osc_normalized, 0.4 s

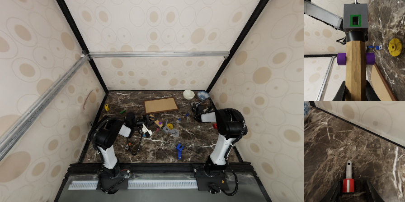R 408 -422 14, 43 -68 -59, -84 -54 2, 38. L 298 37 141, 17 -98 -5, -1 5 -100, 28. Camera -55 64 799, 63 -1 -77, -1 -100 0

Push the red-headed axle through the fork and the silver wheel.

[0.005, -0.003, -0.003, -0.006, 0.004, 0.005, 0.20, 0.000, 0.000, 0.000, 0.000, 0.000, 0.000, 1.00]
